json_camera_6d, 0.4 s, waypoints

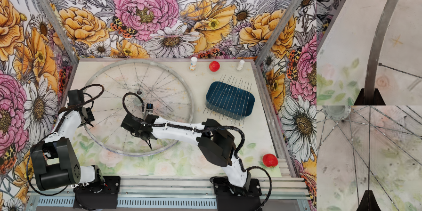R -51 104 930, -2 -1 100, 99 11 2, 1. L -369 70 939, -29 18 94, 88 -35 34, 12. Camera 928, -1 -51 -86
{"right": {"position": [-0.051, 0.104, 0.930], "rotation": [0.108, -0.994, -0.006, 0.994, 0.108, 0.017], "gripper": 0.001}, "left": {"position": [-0.369, 0.070, 0.939], "rotation": [-0.386, -0.921, 0.059, 0.876, -0.346, 0.336], "gripper": 0.012}}

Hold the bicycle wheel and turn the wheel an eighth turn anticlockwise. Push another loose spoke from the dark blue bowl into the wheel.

{"right": {"position": [-0.055, 0.106, 0.938], "rotation": [0.094, -0.996, 0.010, 0.995, 0.094, 0.029], "gripper": 0.000}, "left": {"position": [-0.369, 0.070, 0.939], "rotation": [-0.386, -0.921, 0.060, 0.876, -0.345, 0.336], "gripper": 0.008}}
